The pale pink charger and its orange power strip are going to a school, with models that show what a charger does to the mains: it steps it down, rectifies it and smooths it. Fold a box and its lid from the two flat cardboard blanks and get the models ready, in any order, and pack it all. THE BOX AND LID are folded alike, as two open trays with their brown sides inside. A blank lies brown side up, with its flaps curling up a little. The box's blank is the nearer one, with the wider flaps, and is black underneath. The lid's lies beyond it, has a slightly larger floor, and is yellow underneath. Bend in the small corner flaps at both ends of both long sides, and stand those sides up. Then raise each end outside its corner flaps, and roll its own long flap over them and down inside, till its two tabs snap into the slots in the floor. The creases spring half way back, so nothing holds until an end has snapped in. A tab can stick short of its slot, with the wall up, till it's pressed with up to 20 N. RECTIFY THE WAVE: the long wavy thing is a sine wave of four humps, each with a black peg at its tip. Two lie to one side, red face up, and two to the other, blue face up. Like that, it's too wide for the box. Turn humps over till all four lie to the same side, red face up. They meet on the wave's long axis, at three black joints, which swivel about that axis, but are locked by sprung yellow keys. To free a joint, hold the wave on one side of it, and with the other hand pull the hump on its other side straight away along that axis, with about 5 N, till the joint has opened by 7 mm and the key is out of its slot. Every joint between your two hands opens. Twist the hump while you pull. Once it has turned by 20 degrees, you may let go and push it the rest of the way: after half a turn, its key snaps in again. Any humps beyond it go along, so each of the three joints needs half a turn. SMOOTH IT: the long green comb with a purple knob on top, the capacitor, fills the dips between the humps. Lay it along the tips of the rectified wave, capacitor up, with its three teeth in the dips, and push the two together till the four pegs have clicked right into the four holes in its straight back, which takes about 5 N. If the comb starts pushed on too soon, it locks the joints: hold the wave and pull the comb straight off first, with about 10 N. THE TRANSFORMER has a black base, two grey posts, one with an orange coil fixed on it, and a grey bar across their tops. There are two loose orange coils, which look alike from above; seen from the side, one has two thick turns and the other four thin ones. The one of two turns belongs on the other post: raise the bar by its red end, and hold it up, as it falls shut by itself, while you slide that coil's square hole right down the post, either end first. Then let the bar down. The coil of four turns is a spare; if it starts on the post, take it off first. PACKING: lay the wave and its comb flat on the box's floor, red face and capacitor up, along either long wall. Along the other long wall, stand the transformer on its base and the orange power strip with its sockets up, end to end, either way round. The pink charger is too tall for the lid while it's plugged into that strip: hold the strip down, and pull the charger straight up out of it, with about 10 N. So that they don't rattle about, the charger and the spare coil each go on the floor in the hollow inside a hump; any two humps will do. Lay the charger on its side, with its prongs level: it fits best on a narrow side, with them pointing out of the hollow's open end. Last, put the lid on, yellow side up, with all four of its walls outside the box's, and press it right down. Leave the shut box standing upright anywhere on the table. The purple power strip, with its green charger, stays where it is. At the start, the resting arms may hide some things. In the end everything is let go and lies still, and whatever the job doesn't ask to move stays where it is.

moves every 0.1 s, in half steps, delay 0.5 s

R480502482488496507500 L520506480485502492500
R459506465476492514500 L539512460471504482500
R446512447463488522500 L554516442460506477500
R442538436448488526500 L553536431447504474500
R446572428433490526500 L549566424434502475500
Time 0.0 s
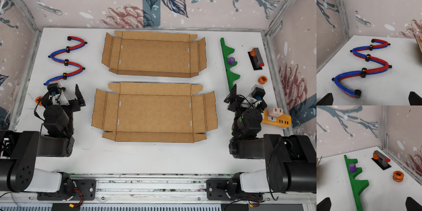C568 R585685345532513594594507467092 L410689347475519595597505524092

R443580425428490525500 L546570419428500475500
R444574420430492525500 L548564411430502474500
R445564416432492524500 L549556407432502474500
R469548434448498518500 L531544429449500481500
R467540434452496519500 L534536432451500481500
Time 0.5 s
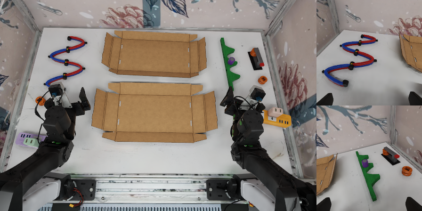C568 R577679338522523595596514475092 L419684340485530594598496517092

R458532429451494521500 L538524431454500480500
R441520423450490524500 L556508428455504476500
R436514421449490528500 L558502426456504472500
R440518419447492528500 L555508421451504473500
R443522417446492525500 L554516417449504474500
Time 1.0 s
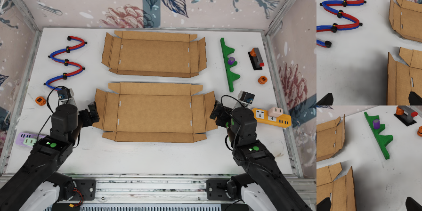C568 R565687327509555583596519477092 L429691328496560580598486516092

R441518417446490525500 L556512417448504476500
R443512423452492525500 L553510423452504477500
R460504440464496520500 L536504439463502482500
R463502451471496517500 L531502450469502484500
R466500462476496514500 L531500460475502485500
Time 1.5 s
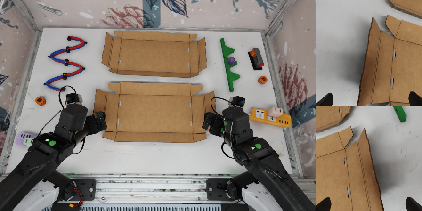C568 R554690315493576564594526479092 L441692317510578562596476515092

R465496468480494513500 L533496467479504486500
R474494479487496511500 L524494477486502490500
R485500488492498508500 L514502485491500494500
R493506494 L506508491
R497510497500500502500 L503512495
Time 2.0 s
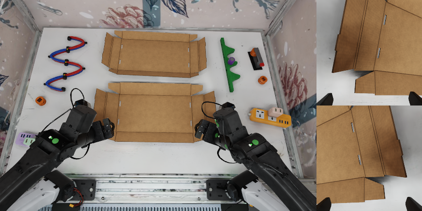C568 R544693305479588544592533478092 L450693306522588543593467518092

R496514499 L501520494
R499520498 L500524494498500501500
R498518500 L500524494
R500516500 L500520494
R500510502 L499512496
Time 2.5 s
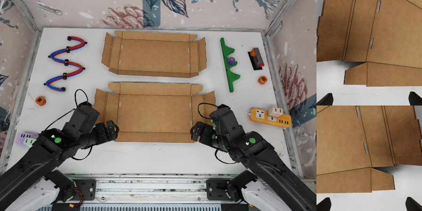C568 R541694302474589537591536478092 L453694304528588537591463519092

R500506500 L497508495
L498506493
L496508493
R503504497 L496508493
R503504497 L496508493
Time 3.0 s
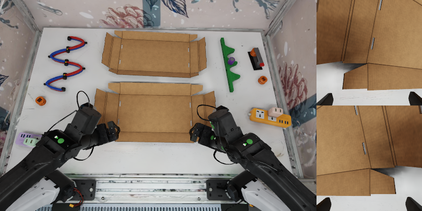C568 R540697302473589537591536479092 L454697304529588537591463519092

R503504497 L494508490
R503502497 L494508490
R503502497 L494508490
R503502497 L494508490
R503502497 L494508490
R503502497 L494508490
R503502497 L494506492
R503502497 L495504495
R503502497 L497502497
R503502497 L497502497
L497502497
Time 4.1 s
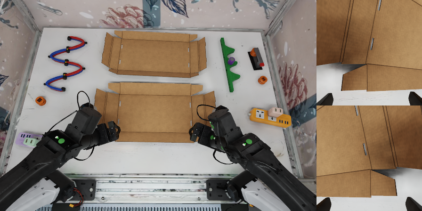C568 R540697302473588538591537479092 L454697304529588538591462519092

L497502497
L497502497
L497502497
hold
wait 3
R493516511 L503518511
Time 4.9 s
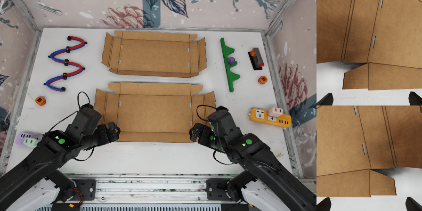C568 R540698302473589538591536478092 L454698303528589537591463519092

R489534520502500500500 L509534521504498501500
R488542524 L512544524
R485538525 L516538525504498499500
R485520527507500504500 L516522525507500498500
R485514525505500503500 L516516525507500496500
R488506522505500503493 L510508517505500497493
R492502516505500503493 L507502512505500497493
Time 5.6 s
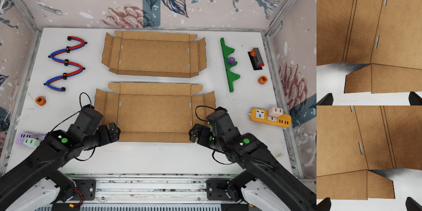C568 R540702302475590536591534477092 L454702303526590535592466520092

R493498513505500503486 L505496512505500497486
R495498511503500503486 L506496510505500497486
R496498509503500503486 L504496507503500497486
R496498507502500500486 L502498507502500499486
R496498507502498500486 L502498507502500499486
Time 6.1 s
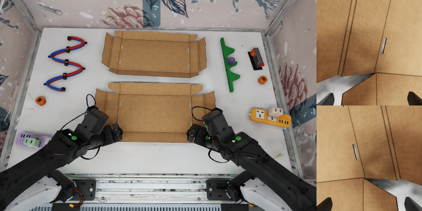C568 R539707304475590535591534477087 L455708305525591534592467521088

R496498507502500500486 L503498505502500499486
R496498507501500502486 L503498505502500499486
R494498507501500502486 L503498505502500499486
R494498507501498502486 L505498505502500499486
R494498507501498502486 L505498505502500499486
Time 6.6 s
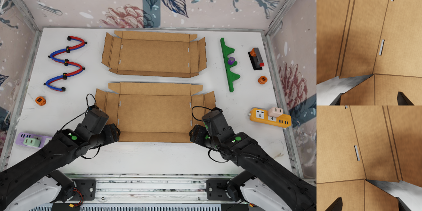C568 R539707304475590536591535477061 L455708306526590535592466520062

R494498507501498502486 L505498503501500496486
R494498507501498502486 L505498503501500496486
R494498507501498502486 L505498505501500496486
R494498507501498502487 L505498503501500496487
R492496506501498502490 L505498503501500496490
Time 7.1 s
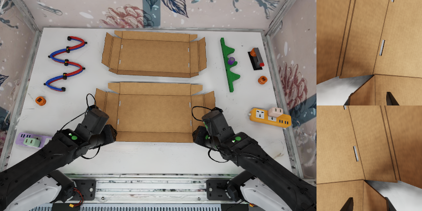C568 R539707304475590536591534477035 L455708306525590536592467520035

R492496506501498502492 L505498503501500496493
R497498503502500500495 L501500502500500500495
R504502501 L496502501
R504502501 L494504499
R504502501 L494504499
